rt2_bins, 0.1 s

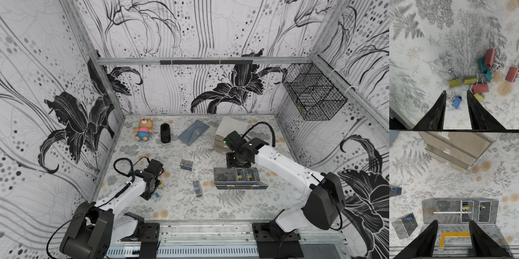R 273 -147 151, 31 0 -95, -2 -100 0, 56. L 186 283 40, 21 19 -96, 87 -49 9, 36. Camera -123 51 882, 64 0 -76, -1 -100 0

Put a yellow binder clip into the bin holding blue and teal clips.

0 128 128 128 128 128 128 102 128 128 128 127 127 127 155
